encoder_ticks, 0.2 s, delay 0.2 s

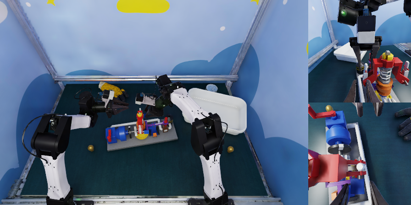R joints 23 123 112 -61 -35 -61, 409 -27 150, 2 63 -77, 100 -2 1, 32. L joints -8 120 66 61 80 -3, 421 78 193, 3 -100 1, -100 -3 -7, 16. Camera -125 -58 883, 64 -1 -77, -1 -100 0
2314,3450,3327,1359,1646,1355,32,1958,3416,2800,2740,2957,2016,16

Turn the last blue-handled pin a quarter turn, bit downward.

2310,3475,3377,1327,1645,1352,31,2031,3204,2698,2499,2915,2116,15
